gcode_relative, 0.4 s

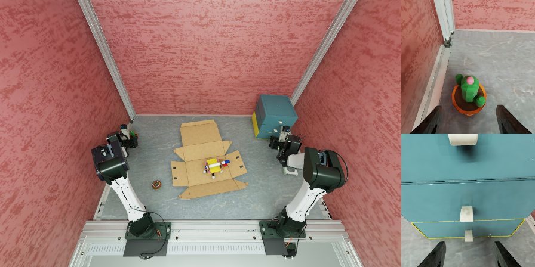R 479 -398 97, 93 -8 -35, -9 -100 -1, 52. L 506 505 54, 88 3 -48, 4 -100 1, 66. Camera -130 85 869, 64 -2 -77, -1 -100 2

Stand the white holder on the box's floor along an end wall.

T1 G91 G1 X-43.0 Y-15.8 Z-16.7 A0.2 B2.8 C-1.0 S72.9
T2 G91 G1 X0.1 Y0.6 Z-0.6 A0.1 B-0.1 C0.0 S66.5
